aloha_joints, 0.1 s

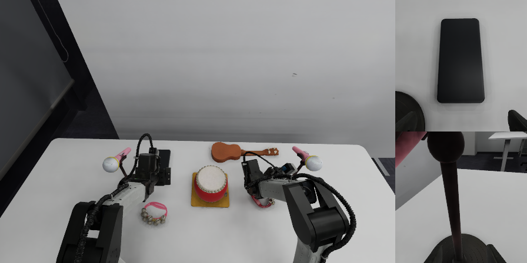R joints 15 111 53 -4 78 64, 378 -317 104, 35 -92 -18, -94 -35 -5, 44. L joints -4 92 45 -1 -3 -3, 402 231 73, 67 1 -74, 1 -100 0, 93. Camera -50 38 840, 67 2 -74, 3 -100 0
[-0.062, 1.610, 0.789, -0.022, -0.050, -0.057, 0.99, 0.264, 1.932, 0.924, -0.065, 1.365, 1.117, 0.47]

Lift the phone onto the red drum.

[-0.060, 1.639, 0.790, 0.003, -0.049, -0.055, 1.00, 0.264, 1.932, 0.924, -0.065, 1.365, 1.117, 0.48]
